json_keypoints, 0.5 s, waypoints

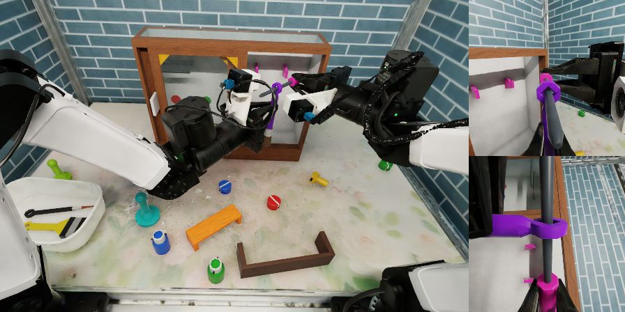R 356 -145 302, 71 70 0, 3 -2 100, 18. L 308 -90 265, 65 -75 17, -76 -65 1, 12. Camera -118 -12 522, 74 -2 -68, 1 -100 3
{"right": {"points": [271.0, -229.9, 301.8, 355.7, -144.8, 282.8, 356.7, -145.8, 320.5]}, "left": {"points": [230.5, -0.6, 245.6, 295.7, -100.6, 265.7, 320.2, -79.6, 265.3]}}

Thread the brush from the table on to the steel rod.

{"right": {"points": [270.5, -227.9, 301.5, 354.8, -142.5, 289.3, 355.4, -143.1, 313.0]}, "left": {"points": [240.6, -11.2, 242.8, 306.5, -110.5, 262.7, 327.7, -92.5, 262.6]}}
